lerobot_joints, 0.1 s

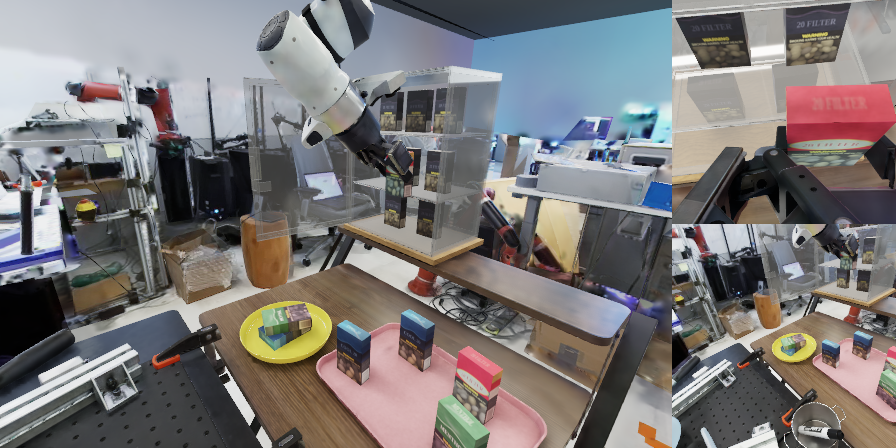R joints 30 29 -17 -92 145 197 54, 729 75 315, 74 -8 -67, -11 -99 0, 58. Camera 230 -364 427, 58 75 -32, 79 -61 0
{"j1.pos": 29.7, "j2.pos": 29.0, "j3.pos": -17.5, "j4.pos": -92.4, "j5.pos": 144.7, "j6.pos": 196.9, "j7.pos": 54.2, "grip.pos": 67}

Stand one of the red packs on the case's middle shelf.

{"j1.pos": 20.4, "j2.pos": 34.3, "j3.pos": -8.2, "j4.pos": -81.4, "j5.pos": 145.0, "j6.pos": 201.8, "j7.pos": 50.1, "grip.pos": 67}
